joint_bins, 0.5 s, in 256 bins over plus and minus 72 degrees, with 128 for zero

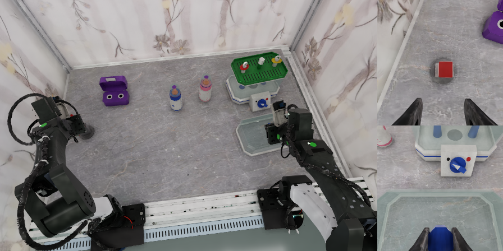R joints 0 45 23 -24 -6 -7, 252 -296 105, 69 8 -72, 12 -99 1, 28. L joints 22 82 54 -30 3 5, 327 445 131, 52 19 -83, 32 -95 -1, 50. Camera -108 42 872, 46 -3 -89, -11 -99 -2

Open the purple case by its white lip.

129 130 120 138 129 129 43 128 128 128 129 128 128 132
